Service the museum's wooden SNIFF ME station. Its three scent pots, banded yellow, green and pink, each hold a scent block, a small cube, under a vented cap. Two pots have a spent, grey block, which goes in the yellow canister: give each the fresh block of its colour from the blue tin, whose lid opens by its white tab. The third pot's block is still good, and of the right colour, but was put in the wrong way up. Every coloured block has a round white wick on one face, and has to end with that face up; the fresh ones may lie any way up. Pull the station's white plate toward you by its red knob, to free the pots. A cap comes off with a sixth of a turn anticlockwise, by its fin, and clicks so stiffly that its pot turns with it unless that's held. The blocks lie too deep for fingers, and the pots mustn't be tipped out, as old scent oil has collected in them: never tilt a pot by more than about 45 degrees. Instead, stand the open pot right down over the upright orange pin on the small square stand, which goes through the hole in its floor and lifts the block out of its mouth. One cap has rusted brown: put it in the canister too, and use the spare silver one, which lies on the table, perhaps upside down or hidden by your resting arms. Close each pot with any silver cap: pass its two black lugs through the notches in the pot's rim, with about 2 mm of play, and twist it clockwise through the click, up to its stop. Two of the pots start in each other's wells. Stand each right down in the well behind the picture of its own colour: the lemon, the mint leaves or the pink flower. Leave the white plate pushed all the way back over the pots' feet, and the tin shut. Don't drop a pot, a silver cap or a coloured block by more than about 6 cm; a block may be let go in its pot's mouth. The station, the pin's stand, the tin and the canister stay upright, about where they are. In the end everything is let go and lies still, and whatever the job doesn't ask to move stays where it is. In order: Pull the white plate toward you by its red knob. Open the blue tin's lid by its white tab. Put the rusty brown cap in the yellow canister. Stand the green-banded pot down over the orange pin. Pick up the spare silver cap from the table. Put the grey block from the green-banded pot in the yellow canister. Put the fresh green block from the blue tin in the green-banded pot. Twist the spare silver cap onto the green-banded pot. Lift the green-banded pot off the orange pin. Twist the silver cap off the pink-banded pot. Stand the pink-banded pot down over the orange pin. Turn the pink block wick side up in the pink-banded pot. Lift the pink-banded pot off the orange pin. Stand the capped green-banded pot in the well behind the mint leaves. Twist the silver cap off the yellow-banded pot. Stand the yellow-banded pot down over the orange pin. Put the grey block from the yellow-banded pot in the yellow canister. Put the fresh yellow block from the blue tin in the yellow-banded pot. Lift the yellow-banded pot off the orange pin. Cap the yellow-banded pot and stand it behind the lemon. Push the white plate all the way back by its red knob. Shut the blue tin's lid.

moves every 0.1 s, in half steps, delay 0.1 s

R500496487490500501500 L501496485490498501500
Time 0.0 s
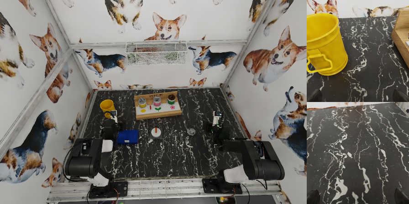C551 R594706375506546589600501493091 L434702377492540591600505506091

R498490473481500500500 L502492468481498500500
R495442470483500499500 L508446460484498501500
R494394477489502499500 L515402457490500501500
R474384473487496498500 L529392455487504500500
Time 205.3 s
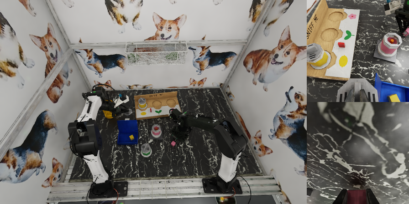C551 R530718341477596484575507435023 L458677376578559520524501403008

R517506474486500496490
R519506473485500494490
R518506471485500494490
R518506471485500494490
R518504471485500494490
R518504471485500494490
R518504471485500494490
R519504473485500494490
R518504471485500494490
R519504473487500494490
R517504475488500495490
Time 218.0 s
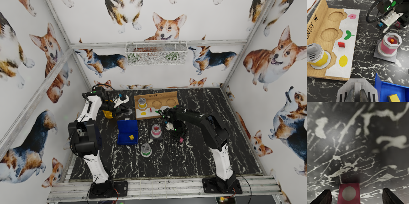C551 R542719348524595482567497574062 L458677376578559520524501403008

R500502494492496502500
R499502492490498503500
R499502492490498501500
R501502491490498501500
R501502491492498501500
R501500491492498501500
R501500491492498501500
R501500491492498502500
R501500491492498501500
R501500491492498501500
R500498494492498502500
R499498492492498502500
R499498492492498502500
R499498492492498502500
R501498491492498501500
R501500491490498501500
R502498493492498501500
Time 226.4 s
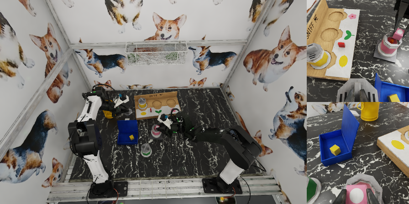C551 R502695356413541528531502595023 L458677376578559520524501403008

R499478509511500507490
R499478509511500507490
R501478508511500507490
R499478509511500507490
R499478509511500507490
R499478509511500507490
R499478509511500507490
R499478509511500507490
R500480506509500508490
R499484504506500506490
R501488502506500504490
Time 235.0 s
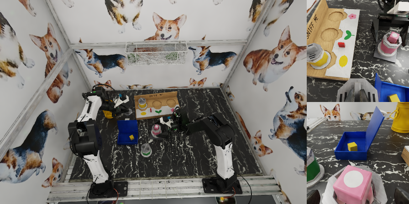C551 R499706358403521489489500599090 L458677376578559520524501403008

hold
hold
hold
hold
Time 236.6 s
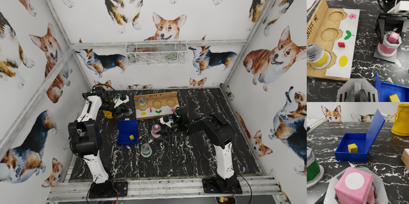C551 R499705358403520489488498599054 L458677376578559520524501403008

R500484500494502496490
R499476503494502496490
R499466503492502496490
R497450503
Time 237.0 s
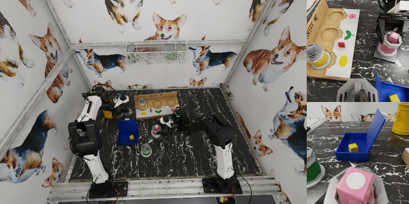C551 R500705358403521488488500599054 L458677376578559520524501403008

R494436506
R494416506
R494402506
R494392508506500504490
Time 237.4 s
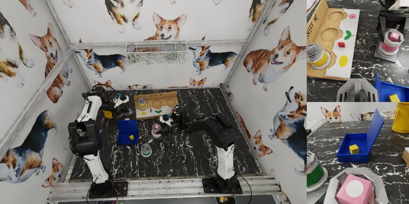C551 R500700358403523489489504599054 L458677376578559520524501403008

R494392508506500504490
R492390509510504505490
R492388509513508508490
R495412478513508508490
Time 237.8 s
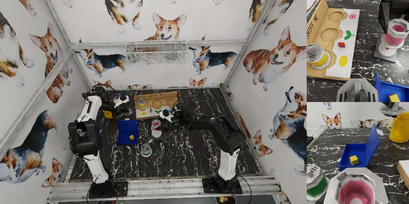C551 R499689358403522490490502600054 L458677376578559520524501403008

R498434448511508507490
R502468449506506504490
R500490468503504503490
R501484502506506504490
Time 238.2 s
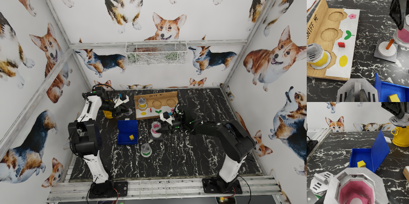C551 R499687350403523491491503600054 L458677376578559520524501403008

R499478511508506506490
R499474511508504506490
R499476509508504506490
R500476506508502504490
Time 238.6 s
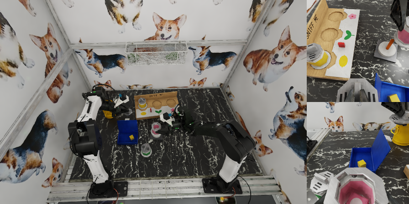C551 R499687350403522492493503600054 L458677376578559520524501403008

R500478506508502504490
R500476506508502504490
R500476506508502504490
R500476506508502504490
R500476506508502504490
R500476506508502504490
R500478506508502504490
R500478506508502504490
R499478504506502504490
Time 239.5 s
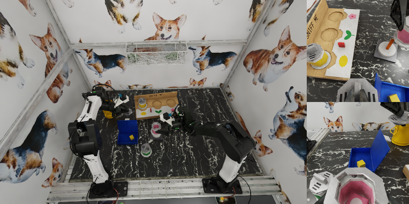C551 R499687350403522493493502600054 L458677376578559520524501403008

R499480504506502504490
R499480504506500504490
R499482504506500504490
R499482503
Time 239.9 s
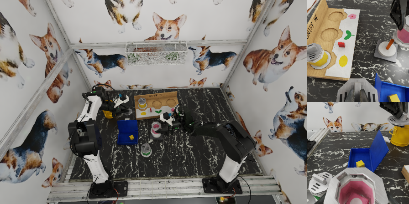C551 R499686351403522494494501600054 L458677376578559520524501403008

R499482503
R501482502
R501482502
R501482502
R501482502
R501482502
R501484502
R501488502
R499494503
hold
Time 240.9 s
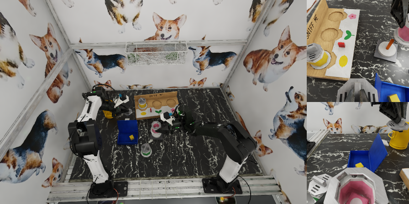C551 R499684351402521494494499600054 L458677376578559520524501403008

hold
hold
L513492502503486501493
L525484505505470503493
L548466485507454502493
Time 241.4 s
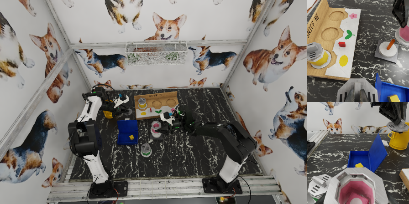C551 R499684351402521494494499600054 L459679375577559522529498404008

L566438476514444504493
L584424460512434498493
L589422452508426491493
L586430455506424487493
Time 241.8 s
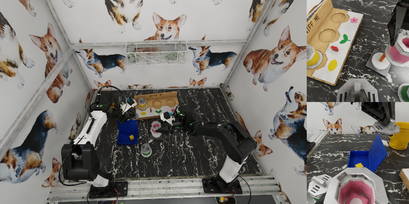C551 R499684351402520494494499600054 L472673363570561537546500411008

L579432466508424487493
L572440483510436486493
L566452491512448486493
L549476509513458487493
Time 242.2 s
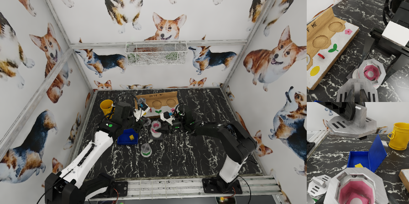C551 R499684351402520494494499600054 L492664349563558552565499424008

L538492521513466489493
L528502533514472491493
L527508537515480493493
L526516536511484494493
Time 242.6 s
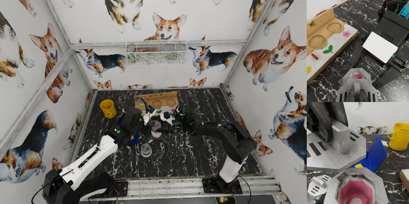C551 R499684351402520494494499600054 L498667348559557557571498429008

L526522529510490497493
L519504525511490494493
L512490523513492494493
L505480522513492494493
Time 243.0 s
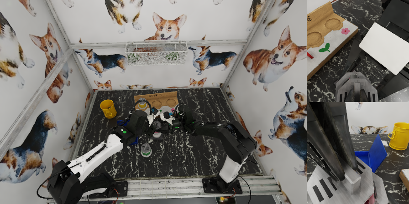C551 R499684351402520494494499600054 L501673350557559557572497431008

L504482520513492496493
L502484518511492496493
L502484518511492496493
L502484518511492494493
